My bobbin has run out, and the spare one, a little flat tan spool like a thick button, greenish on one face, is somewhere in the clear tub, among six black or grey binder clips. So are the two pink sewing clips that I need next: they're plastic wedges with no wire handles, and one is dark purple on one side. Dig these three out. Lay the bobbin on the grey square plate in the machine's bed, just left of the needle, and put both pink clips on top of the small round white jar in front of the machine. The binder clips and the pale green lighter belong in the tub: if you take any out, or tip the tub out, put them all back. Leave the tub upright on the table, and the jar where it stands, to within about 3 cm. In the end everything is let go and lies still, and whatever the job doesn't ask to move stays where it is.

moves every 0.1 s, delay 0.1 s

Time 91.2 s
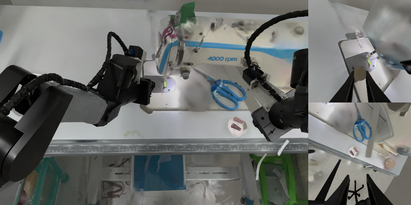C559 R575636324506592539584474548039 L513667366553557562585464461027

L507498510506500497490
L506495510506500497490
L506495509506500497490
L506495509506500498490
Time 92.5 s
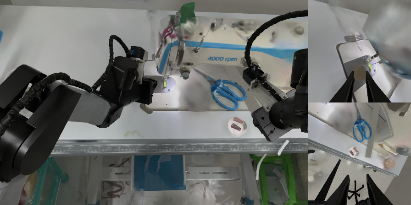C559 R575636324506592539584474548039 L515667369555552566584463459027

hold
L500501499499500501514
L500501499499500501513
L500501499499500501510
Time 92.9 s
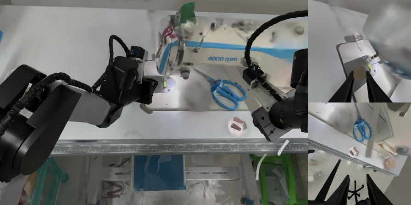C559 R575636324506592539584474548039 L515666369555552566584463459039

L499502499
L499502499
L499502499
L497478497503500499500
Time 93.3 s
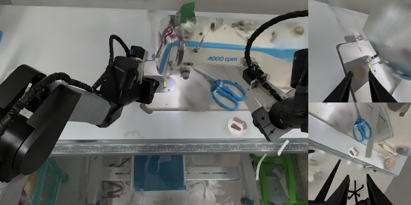C559 R575636324506592539584474548039 L515667369554552565584464459039

L495454496506500497500
L483445483503499498500
L473441471500499500500
L455452457490497507500
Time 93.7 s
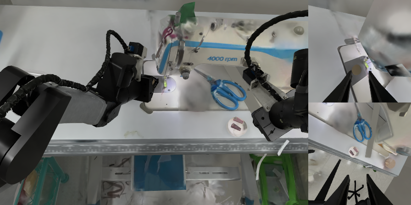C559 R575636324506592539584474548039 L512655365555551566583463459039

L440469448480494513500
L420482457469490520500
L407492465461487525500
L399497473459485526506
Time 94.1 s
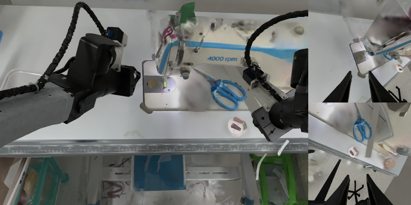C559 R575636324506592539584474548039 L493640357542568560591468473039

L397498471459486526506
L400506464462489523500
L404514463464491521500
L408522462466492518500
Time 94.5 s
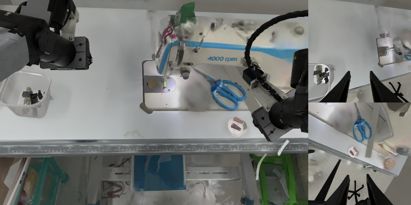C559 R575636324506592539584474548039 L462633358517589543599483496044

L413521465468493516500
L437519471475495511500
L459516476481497507500
L479514480486499504500
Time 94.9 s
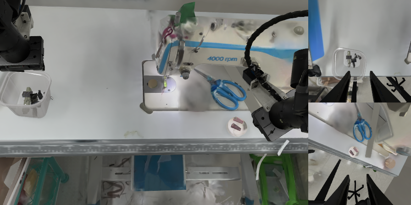C559 R575636324506592539584474548039 L438639353502598522600496509044

L489510485490500502500
L493506489493500501500
L494503491495499501500
L495502492496499501500
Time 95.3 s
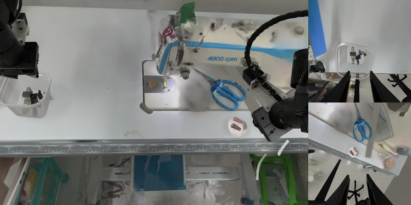C559 R575636324506592539584474548039 L437641351500599517600498507044

L495502493497499501500
L496503493497499500500
L496503493497499500500
L497503493497499500500
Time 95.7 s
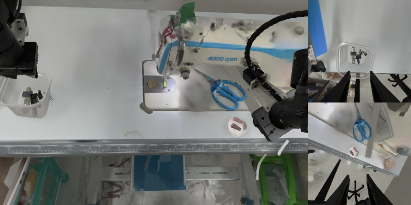C559 R575636324506592539584474548039 L436641350500599516600499508044

L498502494
L499502495
L500502497
L500502498
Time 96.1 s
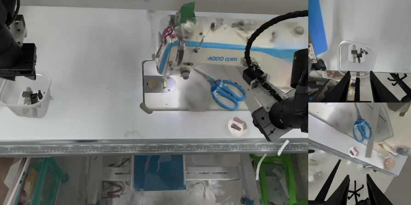C559 R575636324506592539584474548039 L436641349500599514600499508044

L500502499
L500502499
L500502499
hold
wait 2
